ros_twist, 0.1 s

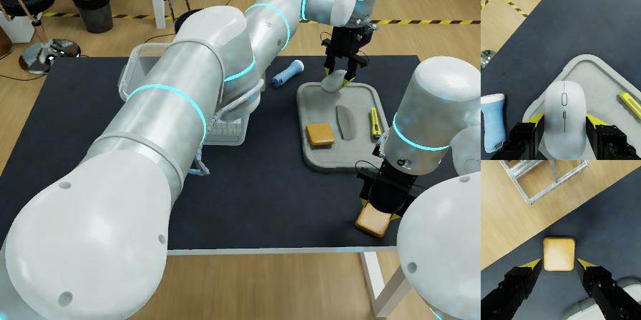R 539 -285 48, 0 0 -100, 55 83 0, 54. L 966 -263 73, 1 -2 -100, -77 -63 1, 55. Camera 53 44 795, 65 -2 -76, -2 -100 1

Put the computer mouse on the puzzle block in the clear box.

right_twist: {linear: {x: 0.000, y: 0.000, z: 0.000}, angular: {x: 0.00, y: 0.00, z: 0.00}}
right_gripper: {position: 0.054}
left_twist: {linear: {x: 0.145, y: 0.200, z: 0.316}, angular: {x: 0.01, y: -0.35, z: -0.66}}
left_gripper: {position: 0.015}
